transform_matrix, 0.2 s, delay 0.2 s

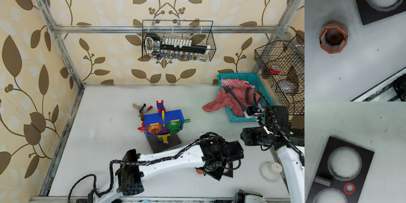R 240 -328 218, 49 4 -87, 7 -100 0, 29. L 122 -161 164, 13 -20 -97, -53 -84 10, 58. Camera -120 54 893, 63 2 -78, 1 -100 -2
right matrix: 0.870 0.074 0.488 0.240 0.064 -0.997 0.039 -0.328 0.489 -0.003 -0.872 0.218; gripper: 0.029
left matrix: 0.838 -0.531 0.130 0.122 -0.502 -0.841 -0.200 -0.161 0.215 0.103 -0.971 0.164; gripper: 0.058

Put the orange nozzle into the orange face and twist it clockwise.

right matrix: 0.878 0.132 0.459 0.237 0.116 -0.991 0.063 -0.327 0.464 -0.002 -0.886 0.214
left matrix: 0.861 -0.453 0.231 0.137 -0.438 -0.891 -0.115 -0.152 0.258 -0.002 -0.966 0.155; gripper: 0.059
